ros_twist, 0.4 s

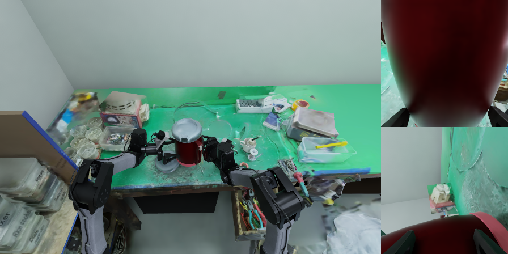R 487 -88 149, 86 46 -22, -22 -6 -97, 70. L 453 51 151, 17 -97 -18, -98 -18 3, 92. Camera -69 -31 872, 68 1 -74, -1 -100 -2

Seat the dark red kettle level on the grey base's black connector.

right_twist: {linear: {x: 0.002, y: 0.192, z: 0.002}, angular: {x: 0.01, y: -0.01, z: 0.29}}
right_gripper: {position: 0.070}
left_twist: {linear: {x: -0.009, y: 0.171, z: -0.006}, angular: {x: -0.01, y: -0.03, z: 0.23}}
left_gripper: {position: 0.092}
